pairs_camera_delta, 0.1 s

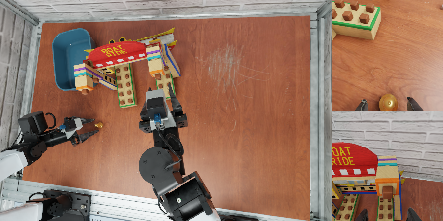R -15 -45 436, -14 -94 31, 98 -17 -9, 43. L -280 60 713, 85 -28 44, 38 91 -16, 41. Camera 696, -17 -10 -98

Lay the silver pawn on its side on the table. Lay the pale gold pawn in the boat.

R: position x=-1 y=-1 z=-8 rotation rx=+1.1 ry=-0.6 rz=-0.1 grip=+1 | L: position x=+0 y=+0 z=+0 rotation rx=+0.1 ry=+0.0 rz=+0.0 grip=-4
